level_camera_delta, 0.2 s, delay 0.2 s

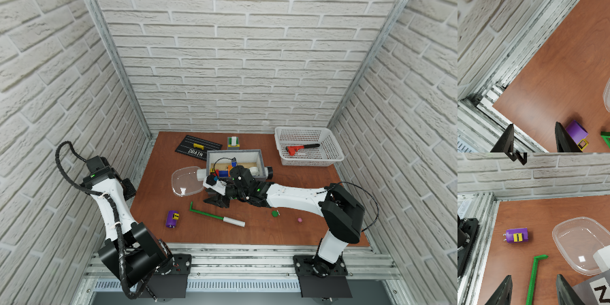R -74 686 357, -89 44 8, 10 1 100, 46. L -404 675 342, -22 94 26, 77 0 64, 42. Camera 865, 1 76 65, 100 -2 0

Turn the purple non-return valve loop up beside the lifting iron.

R441511477503496504499 L501500501500500500501
